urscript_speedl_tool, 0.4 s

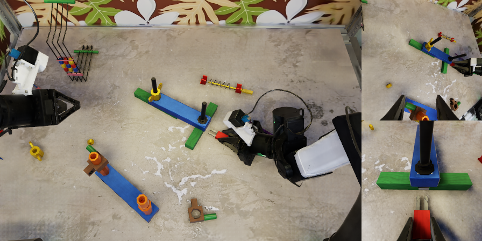R 112 707 329, -76 50 43, 49 0 87, 21. L -240 506 308, 53 69 50, 84 -49 -22, 41. Camera 720, -1 88 48, 100 1 0

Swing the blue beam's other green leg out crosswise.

speedl(in_tool([-0.001, -0.001, 0.000, 0.00, 0.00, 0.00]), a=5) # right
rq_move(255) # right
speedl(in_tool([0.017, 0.024, 0.010, 0.28, -0.24, -0.59]), a=5) # left
rq_move(141) # left
